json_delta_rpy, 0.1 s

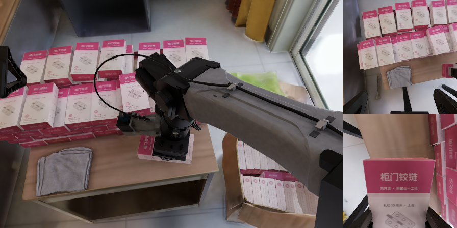R 278 35 93, 2 19 -98, 100 -6 0, 61. L 274 299 325, 48 1 -88, 1 -100 -1, 92. Camera 52 -5 609, 51 6 -86, 6 -100 -3

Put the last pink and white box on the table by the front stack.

{"right": {"position": {"x": -2.5, "y": 13.3, "z": -0.6}, "rotation": {"roll": 0.1, "pitch": -0.1, "yaw": 2.4}, "grip": 0.59}}
